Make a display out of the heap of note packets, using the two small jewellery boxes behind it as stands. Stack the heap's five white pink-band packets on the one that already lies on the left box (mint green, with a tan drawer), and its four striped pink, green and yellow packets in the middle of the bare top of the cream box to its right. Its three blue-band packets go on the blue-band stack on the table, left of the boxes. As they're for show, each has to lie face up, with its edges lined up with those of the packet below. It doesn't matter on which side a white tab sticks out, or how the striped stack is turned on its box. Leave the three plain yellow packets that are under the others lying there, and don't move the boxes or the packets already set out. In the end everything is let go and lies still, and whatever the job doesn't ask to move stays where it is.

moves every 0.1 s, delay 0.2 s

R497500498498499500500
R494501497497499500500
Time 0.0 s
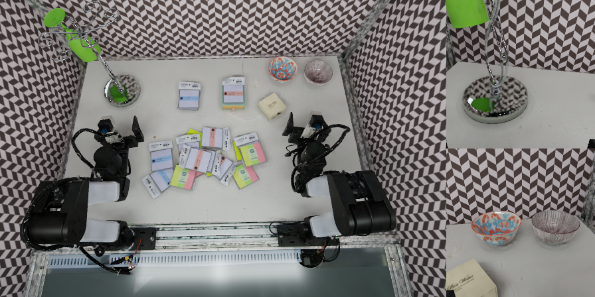C570 R568691349511509599599502489095 L410690345487509599599497513095

R488501493493497501500
R483501489490496501500
R478504485486494501500
R475510483482494502500
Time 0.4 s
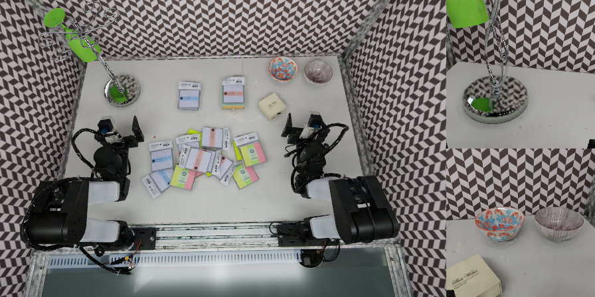C570 R565690348509512599600502491095 L410690345487509599599497513095

R473516482477494501500
R471518481475494500500
R470519477472494499500
R469521474470494498500
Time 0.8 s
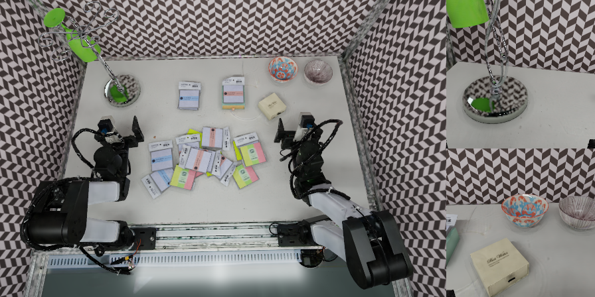C570 R556689343499524597600502501095 L410690345487509599599497513095

R467522469467493497500
R465521466466493496500
R463521462465492494500
R462520460464492493500
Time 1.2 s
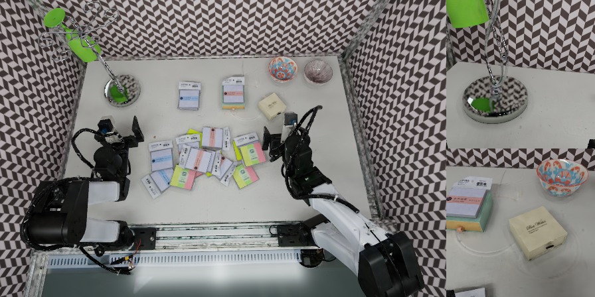C570 R542690337488547587599502513095 L410690345487509599599497513095

R467521462466493491500
R473520463468494491500
R483517468475496492500
R489512474480498494500
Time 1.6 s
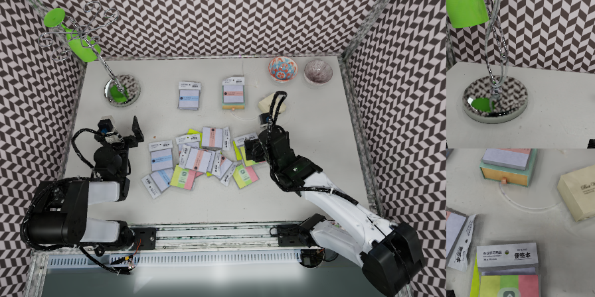C570 R527693327481572567597501525095 L410690345487509599599497513095

R497508482487500496500
R500504489492501497500
R502502494496501499500
R501500497
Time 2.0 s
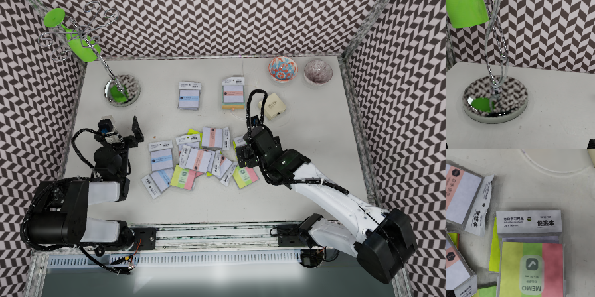C570 R523696321484583553596500529095 L410690345487509599599497513095

R500499498
R500499499
R500498499
R499498500
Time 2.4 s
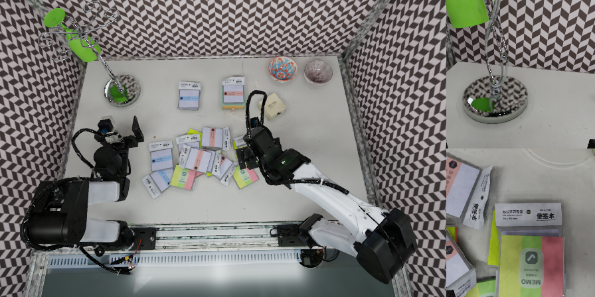C570 R523697320485585551596500529095 L410690345487509599599497513095

hold
hold
hold
hold
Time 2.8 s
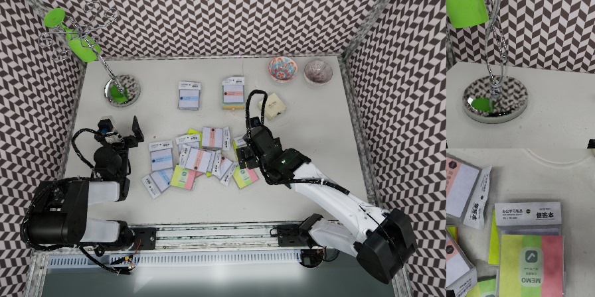C570 R523696320485585551596500528095 L410690345487509599599497513095

R501506504500500499500
R503512507
R504526511500502499500
R505537512
R507545509500502499500
R506543507
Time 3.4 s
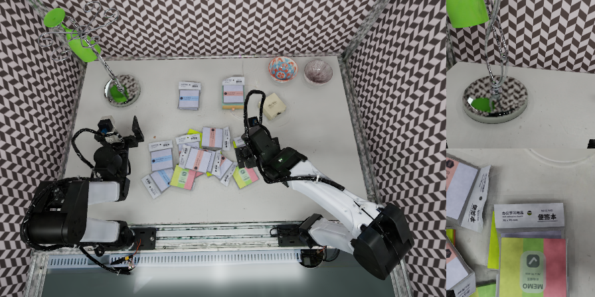C570 R523700321486585550596500527095 L410690345487509599599497513095

R501531507
R500523507503500501500
R500517507503500501500
R502515505
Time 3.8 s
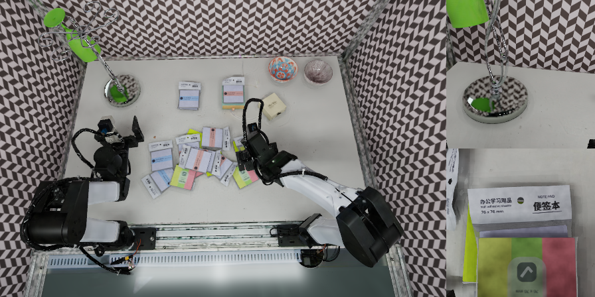C570 R524713322488587548597499526095 L410690345487509599599497513095

R504511502
R505508501
R505506500
R506506500
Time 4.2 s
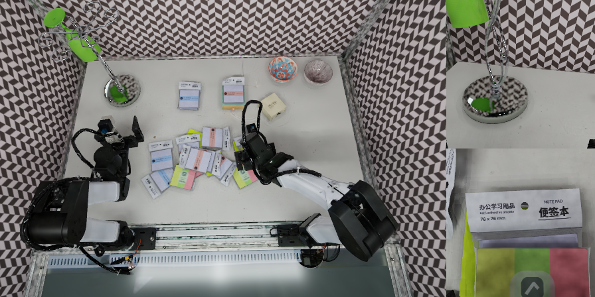C570 R523716323487586549597500525095 L410690345487509599599497513095

R507507499
R507507498
R506506498
R503504499
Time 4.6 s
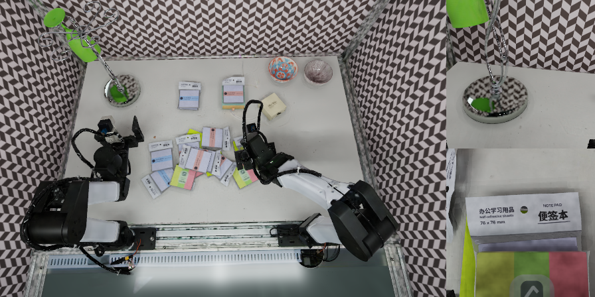C570 R523716324487585550597500525095 L410690345487509599599497513095

hold
hold
hold
hold
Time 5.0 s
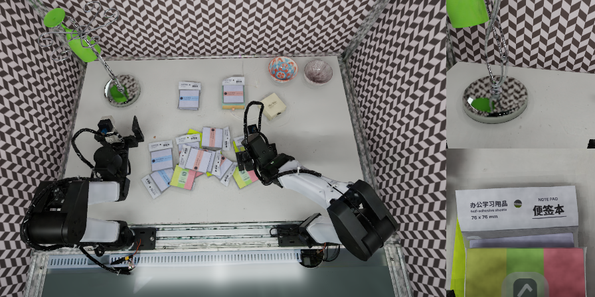C570 R524718323487586550597499526095 L410690345487509599599497513095

R500500499500500500473
R500500499500500500473
R500500499500500500485
R500500500500500500493
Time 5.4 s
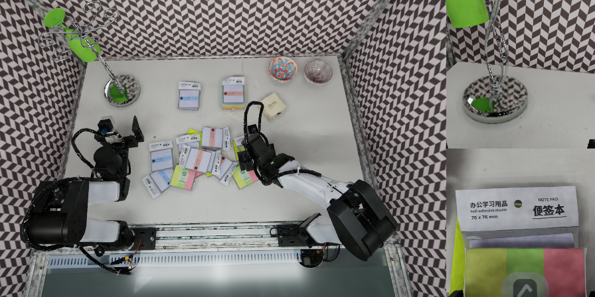C570 R524718323487586550597499526079 L410690345487509599599497513095

R500500500500500500493
R500500500500500500493
R500492500
R500485499
R506469507500498500490
R510454515501496500490
R522453537502490501490
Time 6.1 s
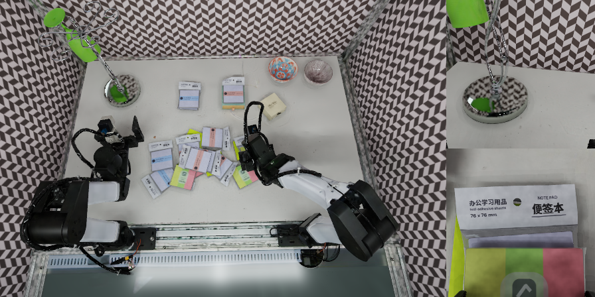C570 R525717323488586549597499526076 L410690345487509599599497513095

R531462550502483501490
R539479557501478500490
R536492558500472499490
R525496551500471500490
